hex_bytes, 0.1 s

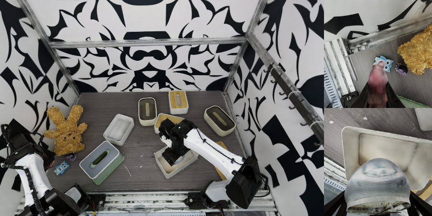R 60 736 302, -2 100 3, 76 -1 65, 89. L -564 745 265, -36 92 16, 31 -4 95, 25. Camera 888, -1 77 63, 100 1 0

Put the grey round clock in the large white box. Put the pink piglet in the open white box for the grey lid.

8178368B480881482D2DC7CA93C7F775F7CC9F1DFE
